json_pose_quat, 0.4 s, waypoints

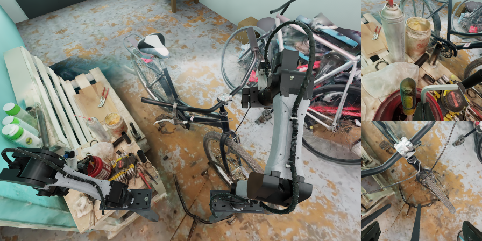R 283 -271 564, 47 0 -89, 0 -100 0, 93. L 177 459 232, 86 -17 -48, -11 -98 16, 3. Camera -139 -25 1111, 53 3 -85, 2 -100 -3
{"right": {"position": [0.283, -0.271, 0.564], "rotation": [0.001, -0.971, 0.002, -0.240], "gripper": 0.093}, "left": {"position": [0.177, 0.459, 0.232], "rotation": [0.096, 0.860, -0.008, 0.501], "gripper": 0.003}}

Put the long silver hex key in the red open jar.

{"left": {"position": [0.171, 0.459, 0.213], "rotation": [0.099, 0.845, -0.013, 0.525], "gripper": 0.000}}
